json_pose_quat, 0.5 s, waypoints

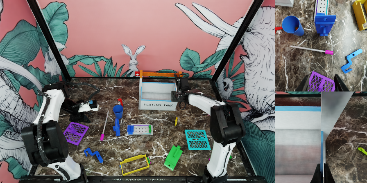R 486 -215 100, 61 -2 -79, -4 -100 0, 4. L 279 290 183, 4 -50 -87, -100 -8 0, 41. Camera -136 48 887, 64 -1 -76, 0 -100 1
{"right": {"position": [0.486, -0.215, 0.100], "rotation": [0.007, 0.946, -0.018, 0.323], "gripper": 0.004}, "left": {"position": [0.279, 0.290, 0.183], "rotation": [0.175, 0.710, -0.654, 0.192], "gripper": 0.041}}

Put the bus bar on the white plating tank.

{"right": {"position": [0.476, -0.179, 0.103], "rotation": [-0.013, 0.944, 0.054, 0.326], "gripper": 0.000}, "left": {"rotation": [0.175, 0.711, -0.654, 0.191]}}
